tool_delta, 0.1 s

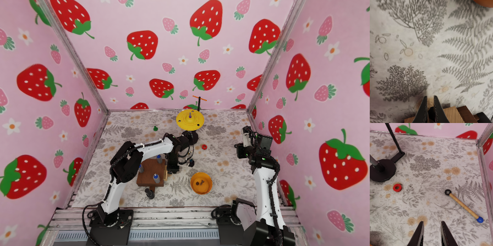R 286 691 419, -8 66 75, 99 0 11, 24. L -67 869 354, 1 97 -24, -2 -24 -97, 9. Camera 898, -1 77 64, 100 1 0

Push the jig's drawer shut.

R500500500500500500501 L488505499498499500499
